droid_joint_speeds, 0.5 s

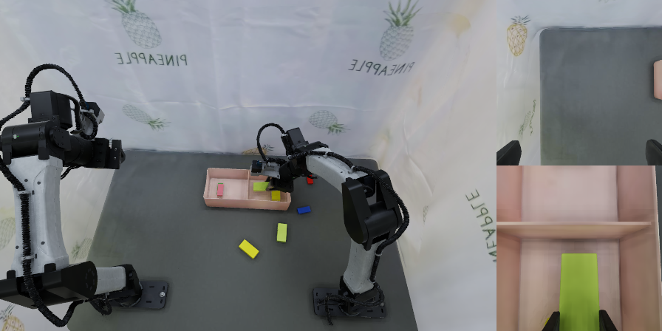R joints 23 111 77 -41 -27 -63, 344 -80 58, 2 51 -86, 100 -2 1, 28. L joints 13 77 99 -85 7 12, 275 353 307, 46 -1 -89, -1 -100 1, 93. Camera -117 -14 926, 52 1 -85, 4 -100 2

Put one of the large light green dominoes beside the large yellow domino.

[0.00, -0.01, -0.01, 0.01, -0.01, 0.00, 1.00, 0.00, 0.00, 0.00, 0.00, 0.00, 0.00, 0.00]
